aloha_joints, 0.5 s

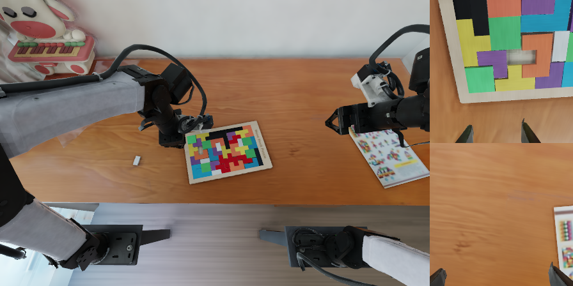R joints -12 76 60 -49 -10 -19, 308 -343 152, 44 9 -89, 17 -98 -1, 92. L joints -31 108 75 -54 6 50, 297 112 54, 1 -12 -99, -99 -15 1, 40. Camera 53 -1 558, 42 1 -91, 1 -100 0
[-0.548, 1.880, 1.311, -0.937, 0.107, 0.878, 0.44, -0.203, 1.326, 1.042, -0.854, -0.167, -0.330, 1.00]

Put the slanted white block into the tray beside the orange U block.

[-0.367, 1.713, 1.077, -0.881, 0.177, 1.222, 0.43, -0.203, 1.326, 1.042, -0.854, -0.167, -0.330, 0.99]
